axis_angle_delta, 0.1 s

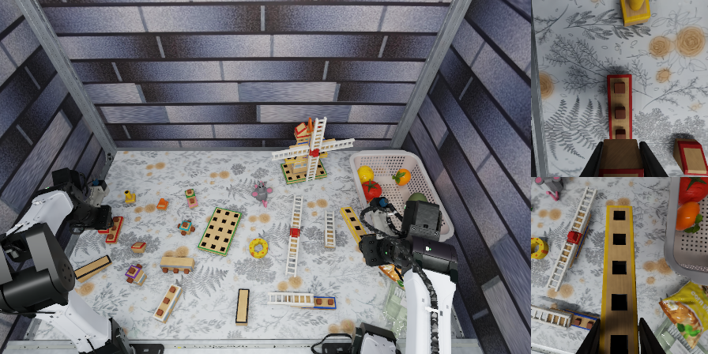R 214 -314 203, 53 17 -83, 17 -98 -9, 31. L 352 439 77, 28 1 -96, 2 -100 -1, 31. Camera -120 -59 874, 64 0 -77, 0 -100 0

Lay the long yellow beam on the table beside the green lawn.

right position: 0.3 -1.2 0.0; rotation: -0.92 -0.39 -0.02 4.9; gripper: 0.0
left position: -0.5 -0.3 -1.0; rotation: -0.33 0.87 0.36 2.9; gripper: 0.0
